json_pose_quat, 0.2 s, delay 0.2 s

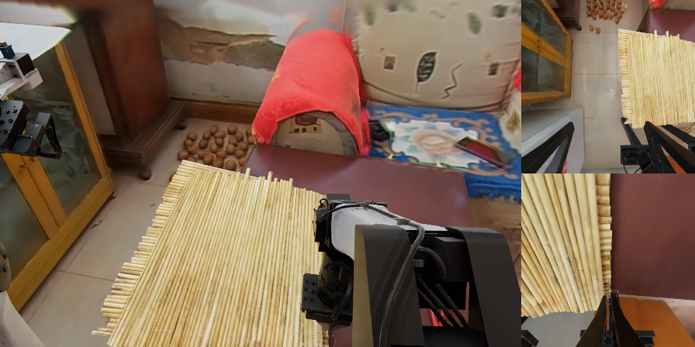R 230 -147 46, -3 0 -100, 4 -100 0, 8. L 282 346 312, 46 -1 -89, -1 -100 1, 95. Camera -97 -87 631, 76 14 -63, 18 -98 0
{"right": {"position": [0.230, -0.147, 0.046], "rotation": [0.002, 1.000, 0.018, -0.017], "gripper": 0.008}, "left": {"position": [0.282, 0.346, 0.312], "rotation": [0.005, 0.971, -0.006, 0.239], "gripper": 0.095}}

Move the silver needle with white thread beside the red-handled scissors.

{"right": {"position": [0.236, -0.150, 0.032], "rotation": [-0.001, 1.000, 0.018, -0.004]}}
